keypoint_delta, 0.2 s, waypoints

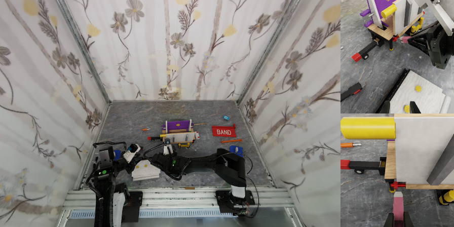R -10 808 382, -9 53 84, 99 1 11, 11. L -161 740 302, 63 54 55, 67 -2 -75, 22. Camera 893, 1 77 64, 100 -1 0

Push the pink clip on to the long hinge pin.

R502500501517498504494498501 L501501501497498507503496500
